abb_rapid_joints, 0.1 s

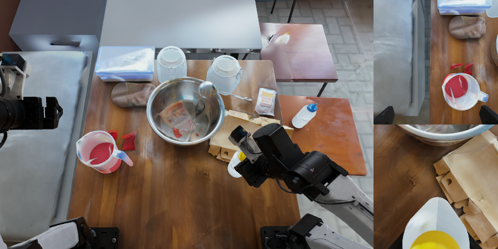R joints 37 61 49 -51 -3 -4, 197 -150 157, 32 32 -89, 67 -74 -2, 54. L joints 13 76 98 -84 6 12, 271 356 325, 48 0 -88, 0 -100 0, 95. Camera -2 24 861, 41 -2 -91, -1 -100 1
T_ROB_R: MoveAbsJ [36.7,61.2,49.0,-51.3,-3.4,-4.0], vmax, fine, tool0;
T_ROB_R: g_MoveTo 53.9;
T_ROB_L: MoveAbsJ [13.4,75.8,97.9,-84.1,6.5,11.7], vmax, fine, tool0;
T_ROB_L: g_MoveTo 94.6;

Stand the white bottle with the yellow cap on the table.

T_ROB_R: MoveAbsJ [46.8,65.6,50.2,-47.8,1.9,3.4], vmax, fine, tool0;
T_ROB_R: g_MoveTo 13.4;
